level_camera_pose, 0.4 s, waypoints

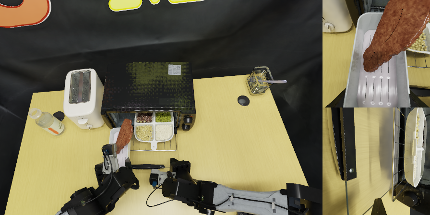R 35 768 142, -31 61 73, 0 -77 64, 1. L -165 704 126, -3 70 71, 100 -4 8, 72. Camera 835, -1 90 44, 100 1 0
R509692285469561573500423564001 L459676282497570571600496508072

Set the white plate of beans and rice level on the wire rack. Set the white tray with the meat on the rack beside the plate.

L459680295498573569600499503058
